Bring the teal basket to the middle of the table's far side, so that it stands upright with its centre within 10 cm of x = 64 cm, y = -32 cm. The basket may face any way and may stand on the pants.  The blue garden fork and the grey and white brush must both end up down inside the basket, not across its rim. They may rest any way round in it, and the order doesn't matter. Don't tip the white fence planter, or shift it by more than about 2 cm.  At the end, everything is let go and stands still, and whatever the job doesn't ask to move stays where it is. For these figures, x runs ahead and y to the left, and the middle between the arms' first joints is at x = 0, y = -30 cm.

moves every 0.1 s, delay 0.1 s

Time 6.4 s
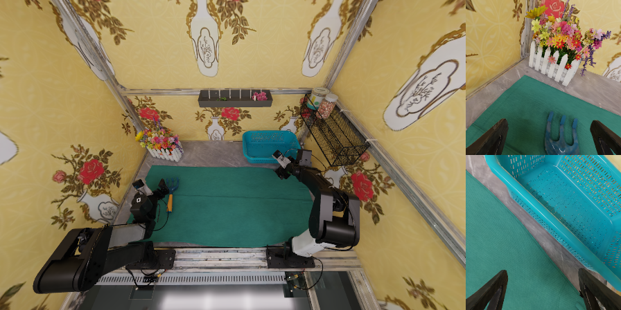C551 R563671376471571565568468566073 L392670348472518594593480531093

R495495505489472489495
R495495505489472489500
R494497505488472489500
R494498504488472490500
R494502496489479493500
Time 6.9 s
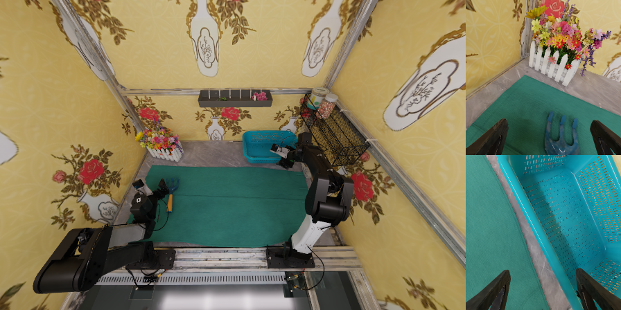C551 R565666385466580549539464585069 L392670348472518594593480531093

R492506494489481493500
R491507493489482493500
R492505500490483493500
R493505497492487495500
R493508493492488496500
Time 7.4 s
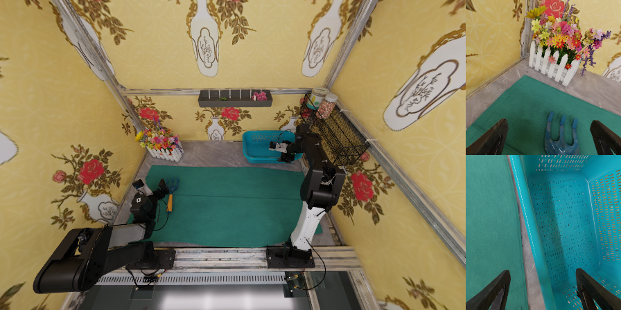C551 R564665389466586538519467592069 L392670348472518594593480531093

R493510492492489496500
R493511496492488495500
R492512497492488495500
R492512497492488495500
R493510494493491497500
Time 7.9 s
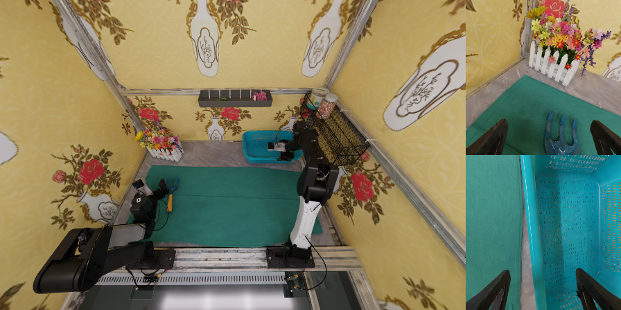C551 R563667391467589530506470595069 L392670348472518594593480531093

R494508491494494498500
R495506490494496499500
R495505491495497500500
R495504492496497500500
R495504493496497501500
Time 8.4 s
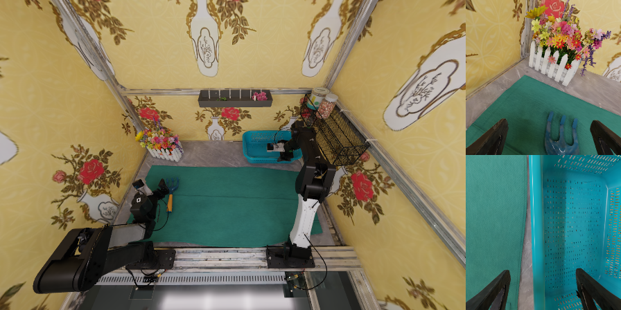C551 R563668390468591527502472596069 L392670348472518594593480531093

R495504494496498501500
R495504494496498501500
R495504494496498501500
R495504494496498501500
R495504494496498501500
R495504494496498501500
R495504494496498501500
R495504495497498501500
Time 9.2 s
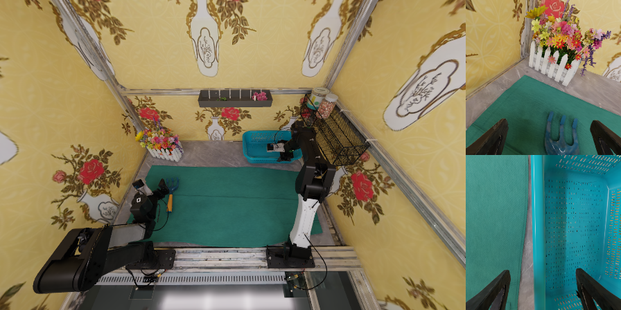C551 R563668390468591526501473596069 L392670348472518594593480531093

R496503496
R497501498
R498501499
R498501499
R498500499
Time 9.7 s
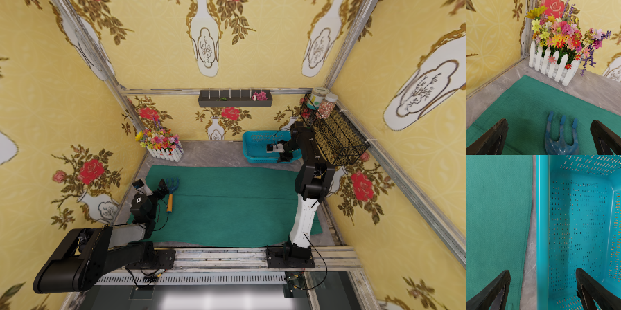C551 R563669389467591524500475597069 L392670348472518594593480531093

R498501500
R498501500
R498501500
R498500500
R498500500
R498500500
R497508502
R497516505499500500500
R495529508
R495541511498501501500
R495547512
R497546514499502500500
R497536513
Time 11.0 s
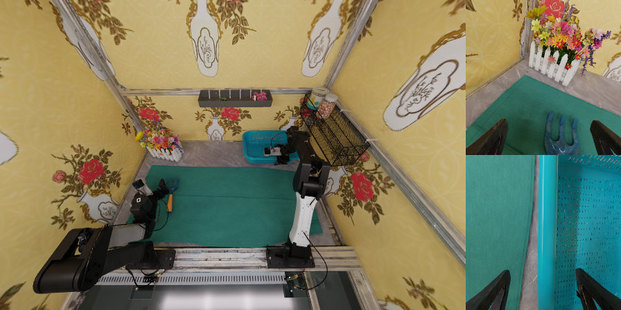C551 R561682392466592521499478597069 L392670348472518594593480531093

R498528511
R499517506501503500460
R500510503500503500460
R500507502500503500460
R500506500499502500470
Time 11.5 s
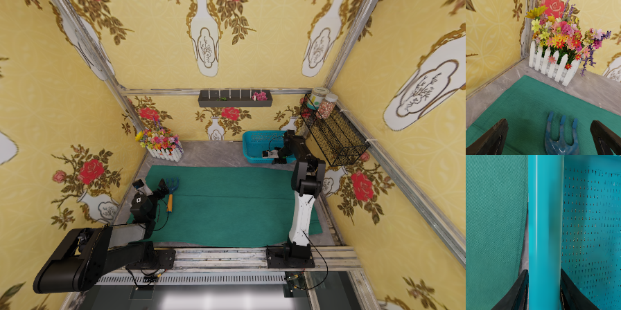C551 R560688394467592523499476597021 L392670348472518594593480531093

R500506500499502500480
R500507498498502500487
R500507497497502500487
R500507496497502500487
R498492497499502500490
R495478499501502500490
R492458500504502500490
R489438502508502500490
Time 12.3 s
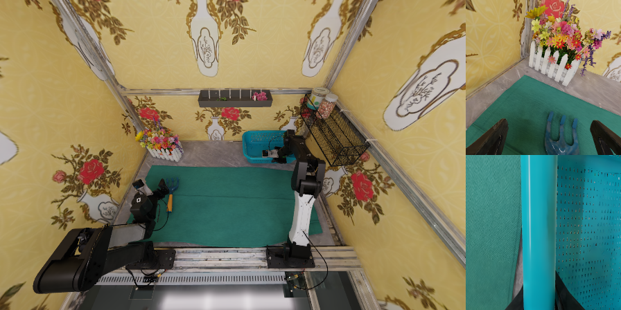C551 R560686395467592522500476597014 L392670348472518594593480531093

R491443503509502500490
R495448507511502500490
R498456509511502500490
R501463510510502500490
R501466510510501500490
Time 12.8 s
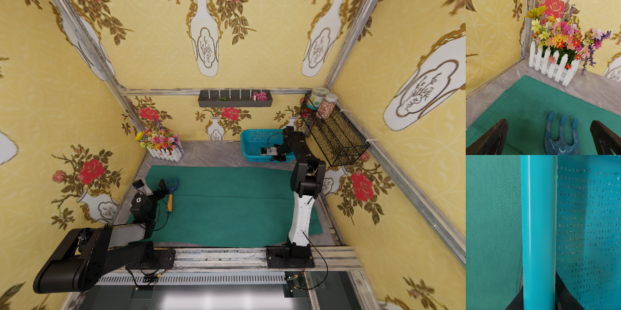C551 R557680393467592521500478597014 L392670348472518594593480531093

R501467511510501500490
R500468511511501500490
R500469511511501500490
R500469511511501500490
R501469511511501500490
R501469511511501500490
R500469511511501500490
R500469511511501500490
R500470511511501500490
R501469511511501500490
R500470511511501500490
R501470511511501500490
R501469511511501500490
R500469511511501500490
R500469511511501500490
R500469511511501500490
R500469511511501500490
R500469511511501500490
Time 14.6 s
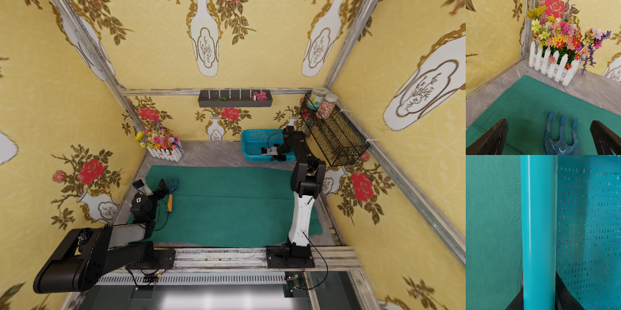C551 R557679393467592521500477597014 L392670348472518594593480531093

R500471511510501500490
R500477509508501501490
R500488506505500501490
R500496505
R500498504
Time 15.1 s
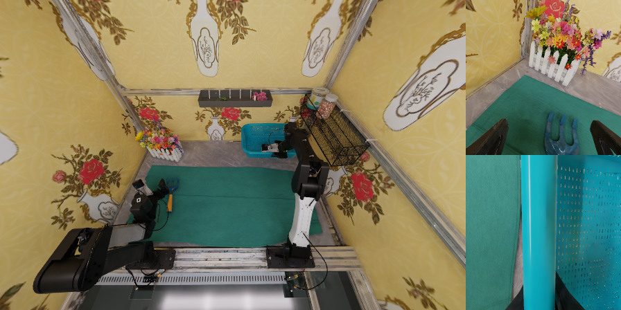C551 R557673395468590528501470596014 L392670348472518594593480531093

R500498504
R486498502
R473499500
R459499498
R452498496
R453498498502500500490
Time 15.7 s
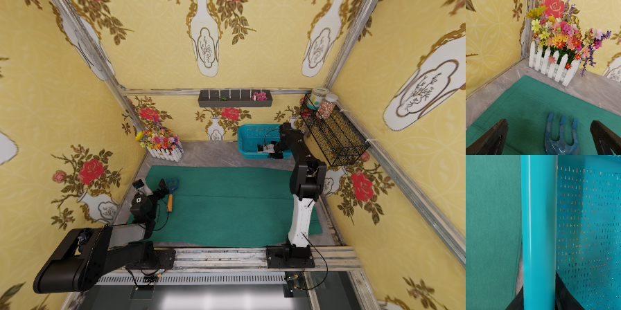C551 R546673393467590527499471596014 L392670348472518594593480531093

R472498501
R476499502
R474500501501502500490
R466500499
R472500500
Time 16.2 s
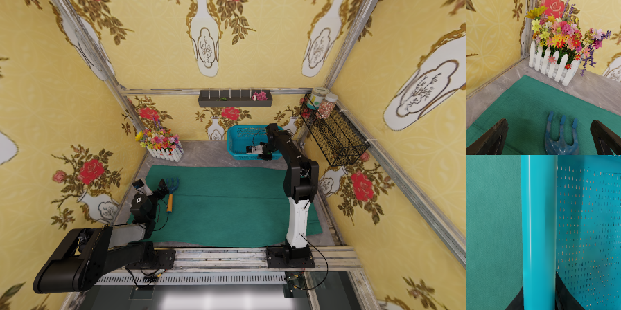C551 R534673392466590527498471596014 L392670348472518594593480531093

R468500499
R469500499
R465500499502502499490
R473499501
R470499501
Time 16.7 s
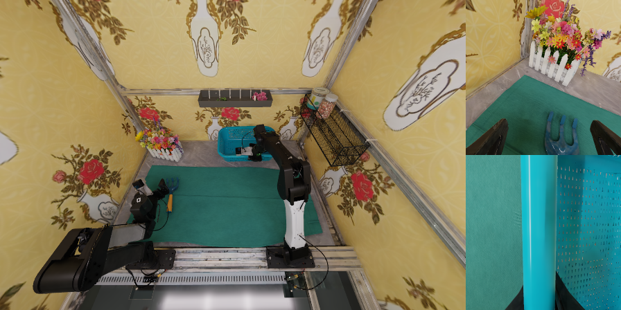C551 R517673389466591525496472596014 L392670348472518594593480531093

R469500502502502500490
R465500503502503499490
R472500505503502500490
R469506506502502500490
R470517505
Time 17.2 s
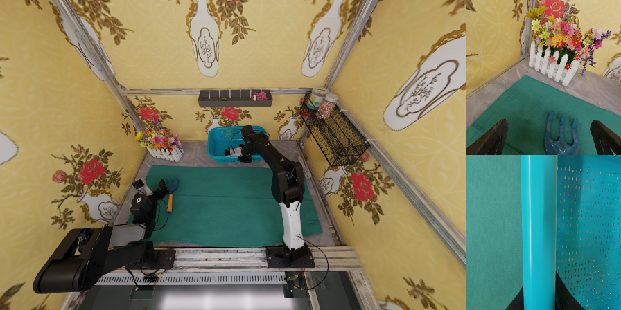C551 R504671386464590526495470595014 L392670348472518594593480531093

R469520506499503498490
R470531506498502498490
R475536507498501498490
R483538506497502498490
R491533509499503498490
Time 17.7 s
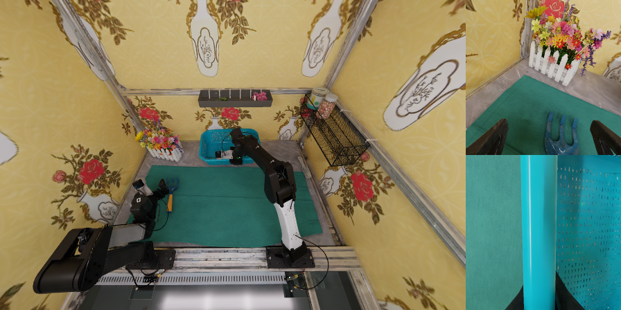C551 R493677384465591523494473596014 L392670348472518594593480531093

R494530510500503498490
R495528510
R495530508499501498490
R496534505498501498490
R498535504497501497490
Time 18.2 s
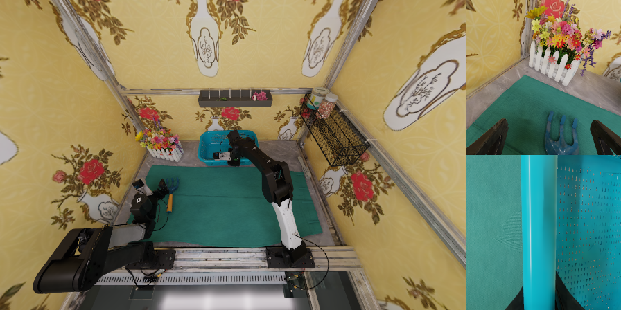C551 R491680386465590524496473596014 L392670348472518594593480531093

R498532504498501498490
R497530504
R497530504
R498529503498501498540
R498527503498501498540
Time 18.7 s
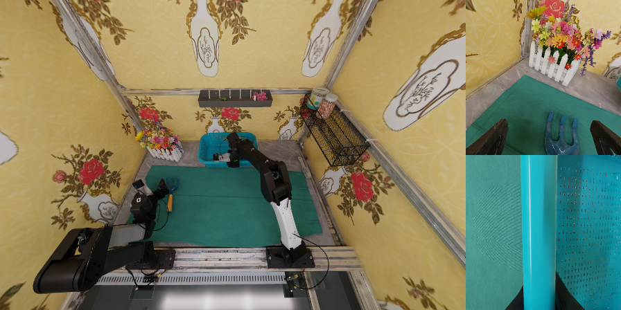C551 R490683386464590525497472596023 L392670348472518594593480531093

R500527501497501497540
R503529497495501496516
R504530495494501496510
R504531495494501495500
R504531494493501495500
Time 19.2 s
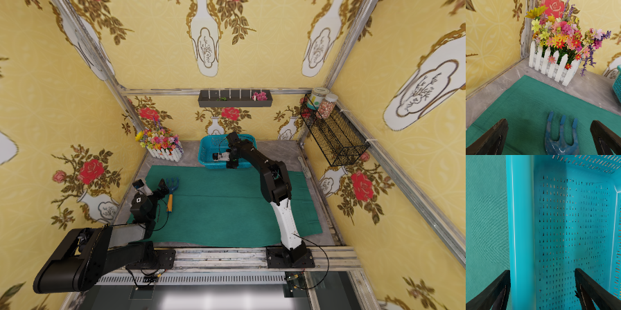C551 R489682388463589528497469595067 L392670348472518594593480531093

R505531494493501495500
R505531494493501495500
R505531494493501495500
R505531494493501495500
R505531494493501495500
R504528494493501496500
R504520494495501497500
R502509496497500498500
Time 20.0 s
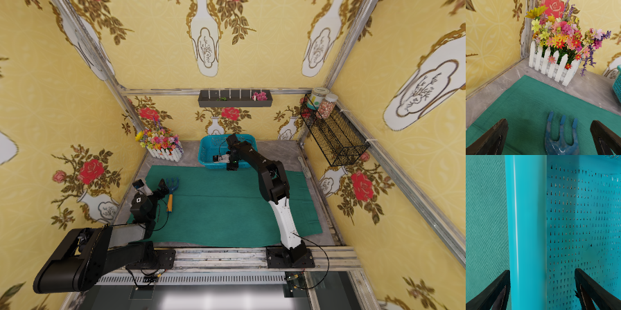C551 R490689387466591523496474596067 L392670348472518594593480531093

R501502497
R501501497
R501501498
R501501498
R501501498
R501501498
R501501498
R501501498
R501501498
R501501498
R501501499
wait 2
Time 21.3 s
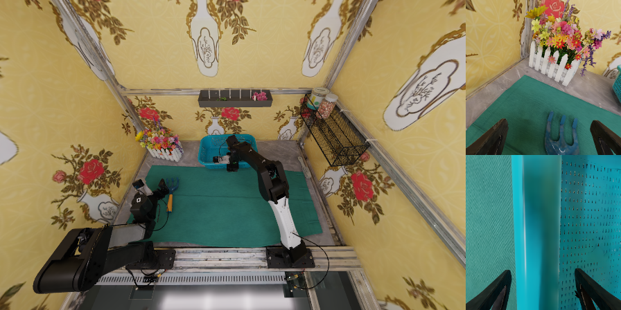C551 R490689386467592522496475597067 L392670348472518594593480531093

hold
R502487496
R503473493500501500500
R509455488503508504500
R515436485506514508500
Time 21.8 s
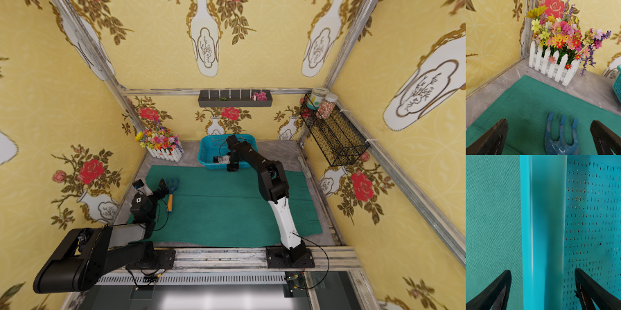C551 R491688385468592521497477597067 L392670348472518594593480531093

R528427481510520511500
R536426486513524513500
R542447491513524513500
R546468497511523512500
R544483500509520511500
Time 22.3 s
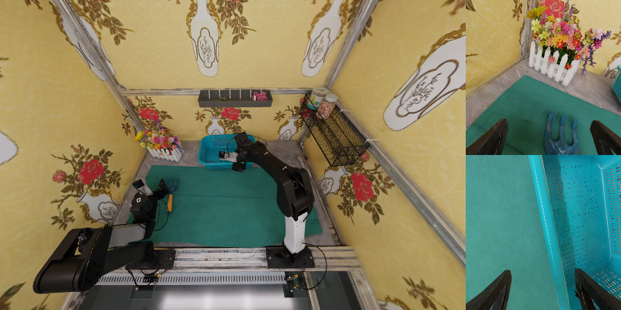C551 R504667375465586537523470593067 L392670348472518594593480531093

R542489501510519511500
R541488501512518511500
R540486502513517511500
R540486504514517511500
R540489505514518511500
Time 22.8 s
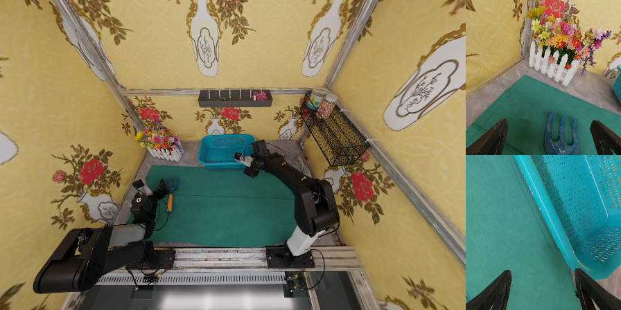C551 R521670371468581549545468583067 L392670348472518594593480531093

R539492503513517511500
R539493504513517511500
R540493505514516512500
R538493504514515512500
R538493504514515511500
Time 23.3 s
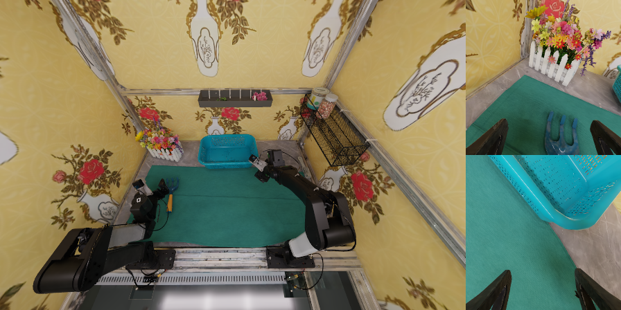C551 R539675368474575560566468568067 L392670348472518594593480531093

R537493505515515511500
R536493505515515511500
R538494505515515511500
R539493506515515510500
R538491507516514510500
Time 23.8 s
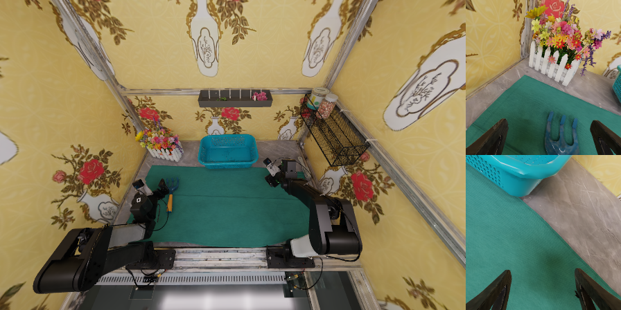C551 R555681366482569570582471550067 L392670348472518594593480531093

R538492507516514509500
R539494507515515509500
R538497506514514509500
R540500506513514509500
R541501506513514509500
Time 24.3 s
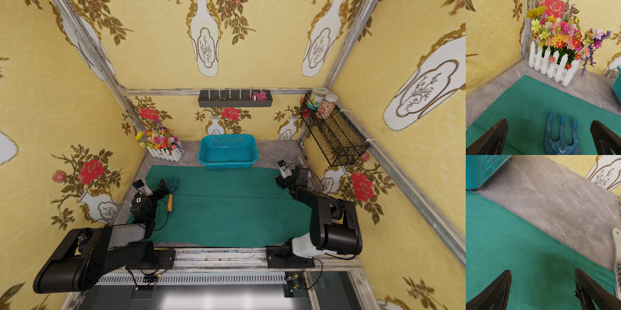C551 R571685366492560579593475528067 L392670348472518594593480531093

R540499506513514508500
R540498507514514508500
R541496507514515507500
R540496507513514507500
R541495508513513506500
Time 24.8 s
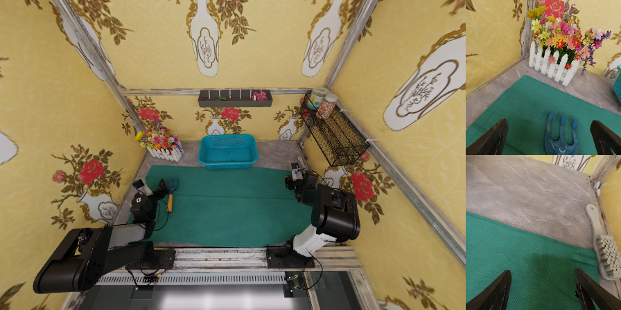C551 R588690367504554584598483506067 L392670348472518594593480531093

R543494509513513506500
R544491511513512505500
R533485512512508503500
R528482512511504500500
R524484511509501499500
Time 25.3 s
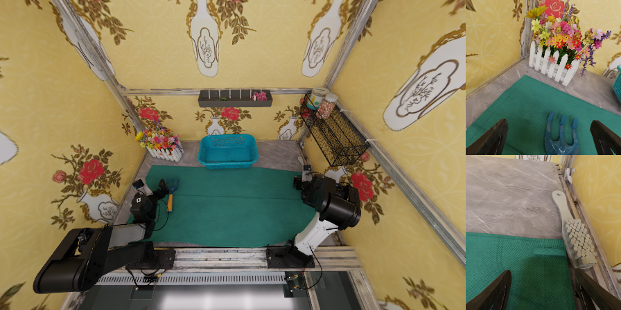C551 R602694368513550586599490490067 L392670348472518594593480531093

R524488510507500499500
R522490507506499499500
R517491505505499499500
R513493503504498499500
R510495502503498498500
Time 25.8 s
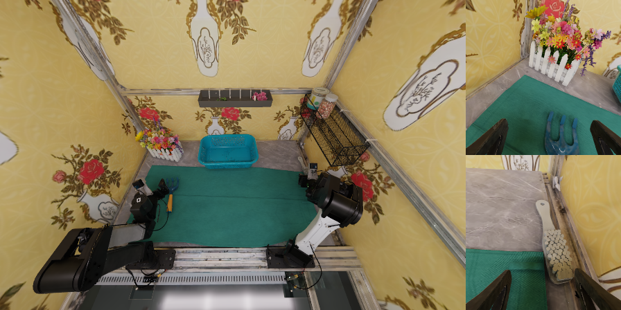C551 R609692371514547587599491489067 L392670348472518594593480531093

R510496502503498498500
R510496502503498498500
R511495502503498498500
R509494501503498498500
R506494501503498498500
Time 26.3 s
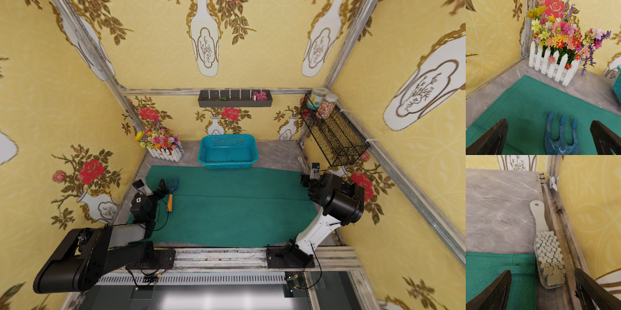C551 R613693372514546588599492489067 L392670348472518594593480531093

R503494500503498498500
R502495500502498498500
R503494500502499498500
R503494500502499498500
R503494500503499497500
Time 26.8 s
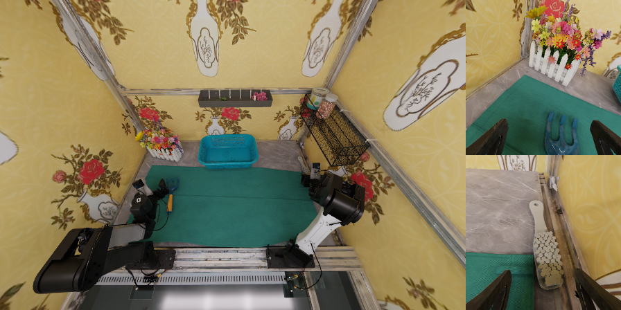C551 R613693372513547587599492490067 L392670348472518594593480531093

R503493500503499497500
R503493500503499497500
R503493500503499497500
R504493500503499497500
R504493500503499497500
R503493500503499498500
R503493500503499498500
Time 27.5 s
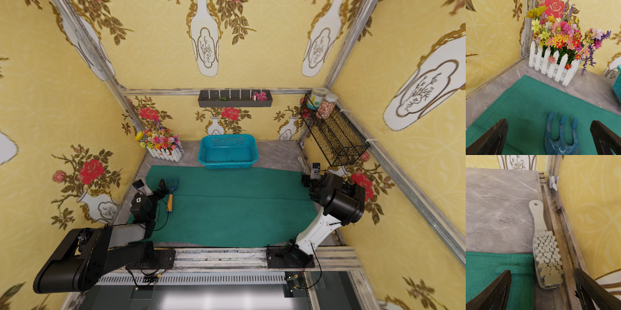C551 R613693372513547587599492490067 L392670348472518594593480531093

R503493501503499498500
R503493501503499498500
R503493501503500498500
R503493501503500498500
R503493501503500498500
R503493501503500498500
R503493501503500498500
R503494500503500498500
R502495500
R501497499
hold
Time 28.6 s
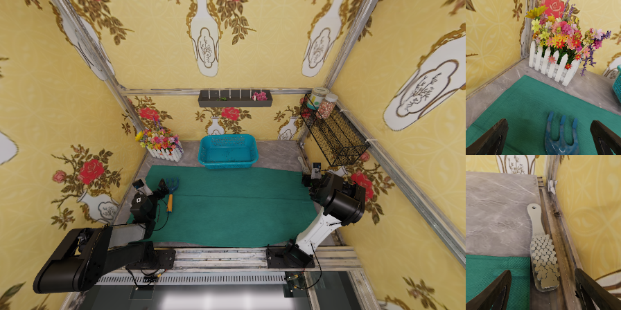C551 R614692373514545588599490489067 L392670348472518594593480531093

hold
hold
hold
R499500499
R498501499
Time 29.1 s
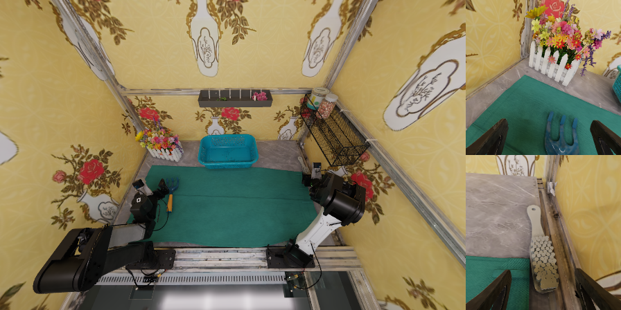C551 R614691373514544589599490490067 L392670348472518594593480531093

R498501498
R500506506496498501496
R501511513492498502500
R503518525487496503491
R504526531482496505494
R498533526482496505495
R494537517483498505500
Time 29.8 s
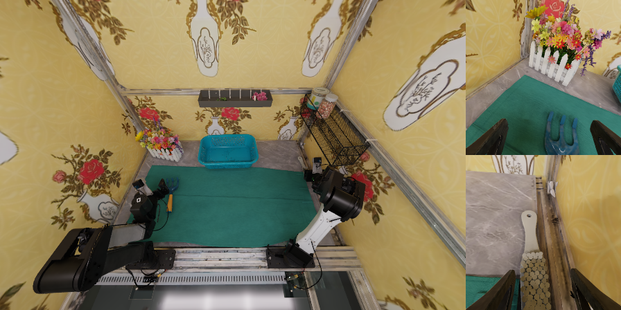C551 R618693384510551586599490495058 L392670348472518594593480531093

R492533503487499504460
R494524498490500503460
R496512498494501501462
R497512497494501501467
R497512497494501501467
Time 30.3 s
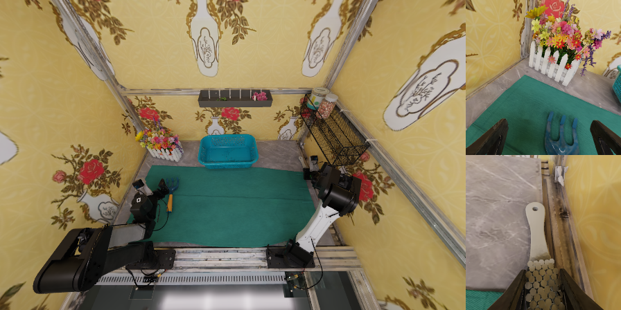C551 R617698385507556582600493496034 L392670348472518594593480531093

R496512497494501501467
R496506494498500500490
R495500491502500499490
R485491485507499497490
R475483479511497497490
R471482482509497498490
R473482492507497499490
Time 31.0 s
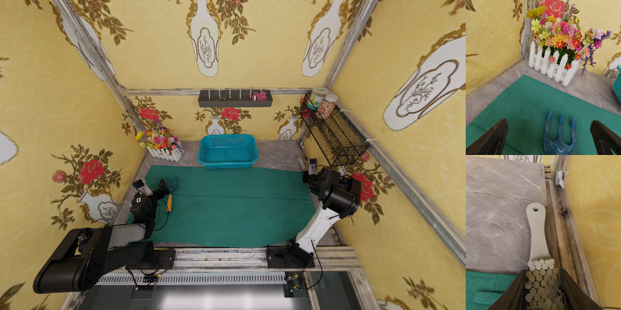C551 R613697378509550586599489496034 L392670348472518594593480531093

R475482500506498499490
R476482504505498500490
R481486502504499500490
R488485501504501500490
R491485501504502500490
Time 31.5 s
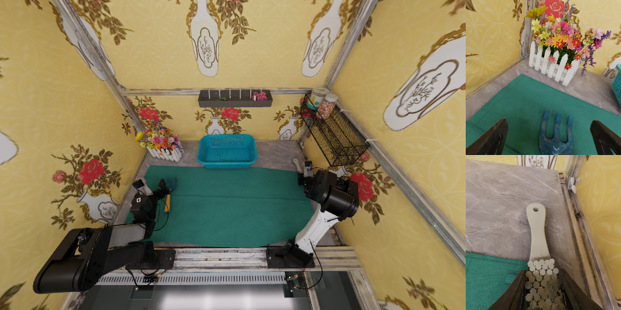C551 R605696377506548588599489499034 L392670348472518594593480531093

R491484501504502499490
R491484502504501499490
R494484503504502499490
R497485504503502499490
R499486504503502499490
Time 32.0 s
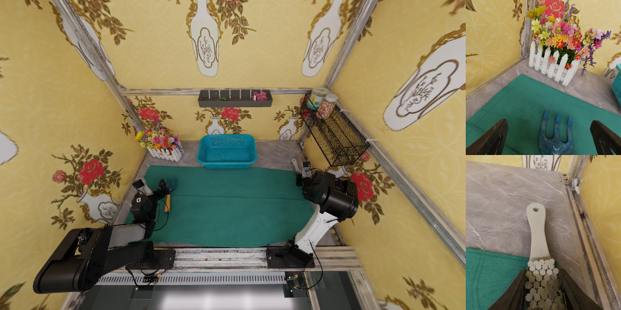C551 R602695376506547588599489500034 L392670348472518594593480531093

R499486503503502499490
R499487503503502499490
R499487503503502499490
R499487503503502499490
R499487504503502499490
R499487504503501499490
R500488503
R501491502
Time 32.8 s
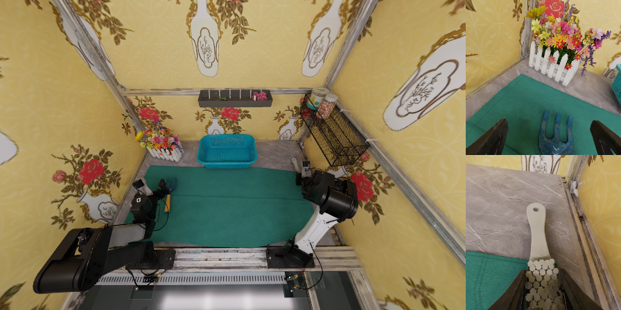C551 R602694377506546588599488499034 L392670348472518594593480531093

R500492502
R500492502
R500491502
R500492502
R500492502
R500492502
R500492502
R500492502
R500493502
R500495501
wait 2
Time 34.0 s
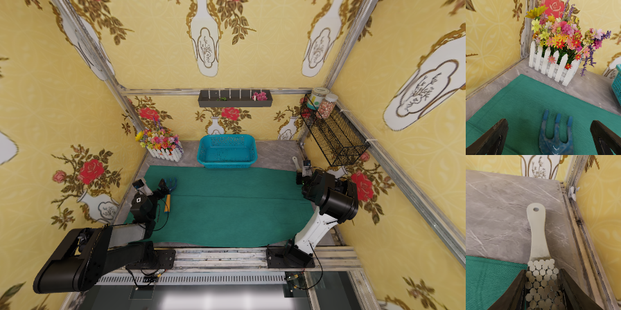C551 R602692377507545589599488498034 L392670348472518594593480531093

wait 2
R487495503500496499490
R475488507501491498490
R464482510501487496490
R460480510501484496490
R459482509500483495490
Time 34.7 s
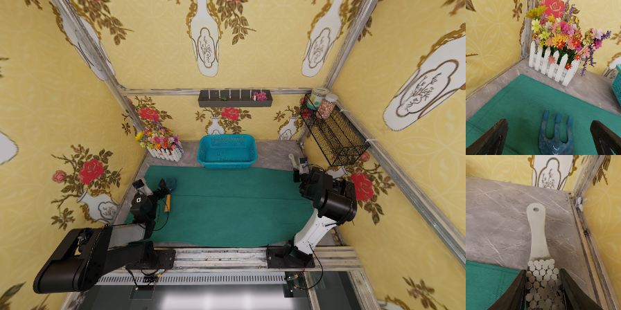C551 R593686380501541591599485506034 L392670348472518594593480531093

R470490506499486496490
R463484510499483495490
R455476515500479494490
R450470518501478493490
R451471517501478493490
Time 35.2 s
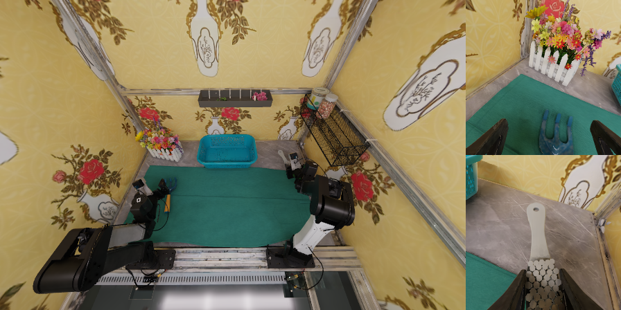C551 R577677385484540590594478526034 L392670348472518594593480531093

R457479512499480493490
R471491507497486495490
R470491506497486495490
R467488508497485495490
R460482511498482494490
